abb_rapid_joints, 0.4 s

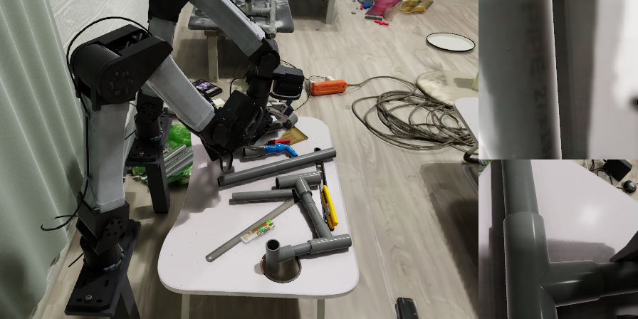R joints 46 104 46 8 -36 -62, 208 156 47, -6 78 -62, 88 34 34, 55. L joints 3 105 61 -55 -3 -23, 265 220 17, -17 4 -98, 42 -90 -11, 48. Camera 275 -654 653, -3 77 -64, 100 4 0
T_ROB_R: MoveAbsJ [45.7,104.1,45.9,8.0,-36.1,-61.5], vmax, fine, tool0;
T_ROB_R: g_MoveTo 54.9;
T_ROB_L: MoveAbsJ [2.6,105.2,60.8,-55.4,-2.7,-23.5], vmax, fine, tool0;
T_ROB_L: g_MoveTo 48.0;

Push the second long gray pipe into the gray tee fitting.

T_ROB_R: MoveAbsJ [45.4,104.8,44.7,9.4,-36.5,-60.9], vmax, fine, tool0;
T_ROB_R: g_MoveTo 56.4;
T_ROB_L: MoveAbsJ [2.6,105.7,60.7,-52.9,-2.4,-21.9], vmax, fine, tool0;
T_ROB_L: g_MoveTo 49.6;
